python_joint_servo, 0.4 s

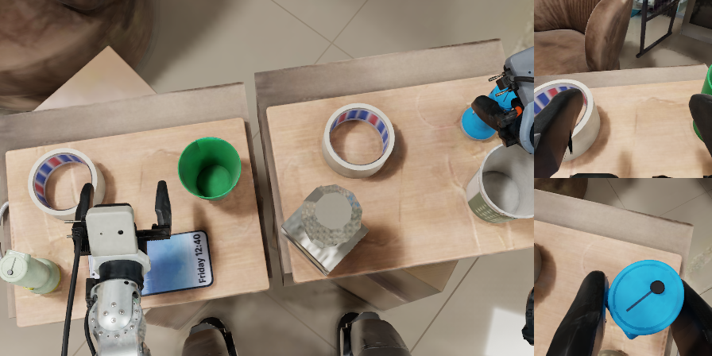R joints -44 -41 3 46 8 46 39, 401 -291 119, 67 15 -73, 22 -98 1, 38. L joints -2 10 4 -9 -3 29 -7, 362 172 104, 96 -4 -29, -7 -99 -7, 76. Camera 150 31 920, 24 -4 -97, -15 -99 0
right.servo_j([-0.774, -0.715, 0.049, 0.800, 0.132, 0.811, 0.685])
right.gripper.move(0.038)
left.servo_j([-0.040, 0.183, 0.076, -0.153, -0.049, 0.502, -0.119])
left.gripper.move(0.076)

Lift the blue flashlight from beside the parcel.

right.servo_j([-0.813, -0.798, 0.001, 0.626, 0.197, 1.028, 0.793])
right.gripper.move(0.000)
left.servo_j([-0.060, 0.221, 0.189, -0.046, -0.249, 0.409, -0.358])
